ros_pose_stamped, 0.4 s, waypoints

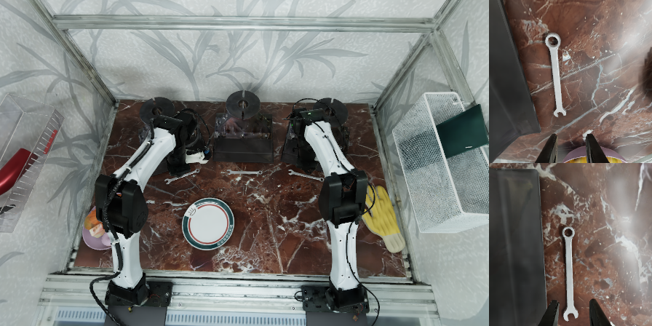R 418 -246 68, -17 -22 -96, -96 26 11, 27. L 388 219 86, -9 17 -98, -92 -39 2, 25. Camera 28 -32 927, 43 2 -90, 3 -100 -1
right_pose: {position: {x: 0.4178, y: -0.2456, z: 0.0683}, orientation: {x: 0.608, y: -0.781, z: 0.035, w: 0.137}}
right_gripper: {position: 0.0272}
left_pose: {position: {x: 0.3881, y: 0.2189, z: 0.0857}, orientation: {x: -0.829, y: 0.550, z: 0.085, w: 0.046}}
left_gripper: {position: 0.0251}

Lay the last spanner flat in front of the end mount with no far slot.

right_pose: {position: {x: 0.4175, y: -0.2464, z: 0.0719}, orientation: {x: 0.608, y: -0.781, z: 0.039, w: 0.135}}
right_gripper: {position: 0.0279}
left_pose: {position: {x: 0.3882, y: 0.2189, z: 0.0857}, orientation: {x: -0.829, y: 0.551, z: 0.085, w: 0.046}}
left_gripper: {position: 0.0264}
